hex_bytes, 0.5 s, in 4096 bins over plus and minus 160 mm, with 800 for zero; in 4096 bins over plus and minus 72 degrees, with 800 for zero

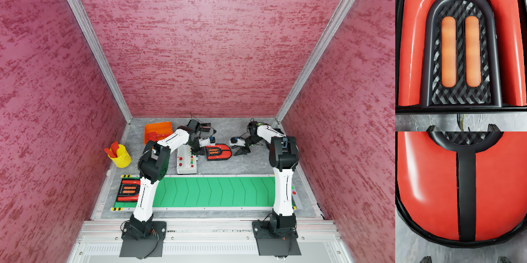R 244 867 555, -64 77 -8, -13 0 99, 50. L 41 830 530, 48 88 8, 13 2 -99, 40. Camera 892, 1 77 64, 100 -1 0

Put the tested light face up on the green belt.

83F7F787B8068007FC7638088037FB7FB7FB80190B
